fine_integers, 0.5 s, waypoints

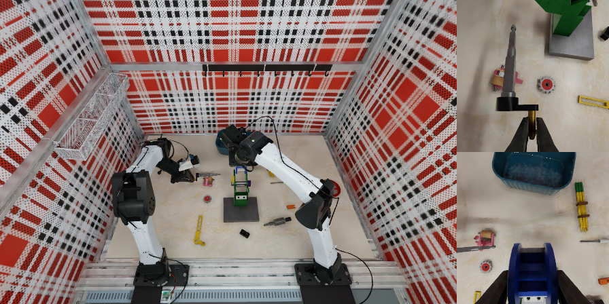R 380 -2 237, 52 3 -86, 4 -100 -1, 47. L 359 216 124, -1 -63 -77, -99 -12 11, 8. Camera -125 52 895, 64 0 -77, -1 -100 0
38015,-248,23716,-30054,-491,-8386,4670,35903,21632,12351,19462,-16526,5827,799

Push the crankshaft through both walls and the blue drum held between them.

38029,-258,23692,-30116,-367,-8425,3395,35331,16552,13711,17824,-16569,6063,0
